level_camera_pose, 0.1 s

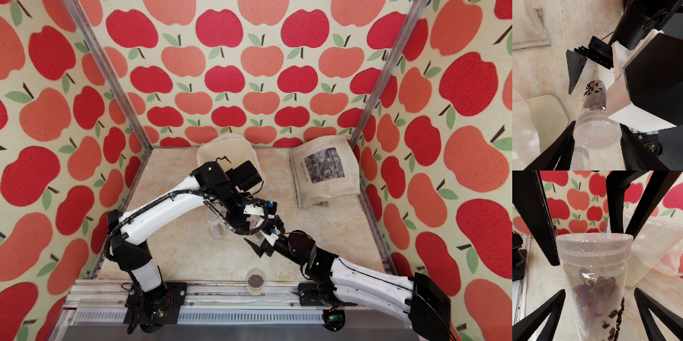R 4 697 316, -80 18 57, 55 -18 82, 94. L -21 628 313, 32 95 -1, -12 3 -99, 55. Camera 877, 1 77 64, 100 -1 0
R501674329420518557555482582094 L495657328532595499488503401055

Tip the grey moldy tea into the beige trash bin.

L496658329533594497487502401043
